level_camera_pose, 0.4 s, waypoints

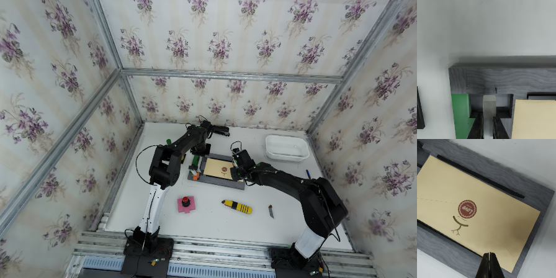R 153 809 472, -15 84 52, 96 0 27, 0. L -29 837 596, 4 98 19, 98 -1 -18, 12. Camera 889, 1 76 65, 100 -1 0
R538702368485584552596500527000 L493709399504598519598499482012

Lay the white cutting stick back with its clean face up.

R538702368485584553596500527000 L493712399504598517598500482008
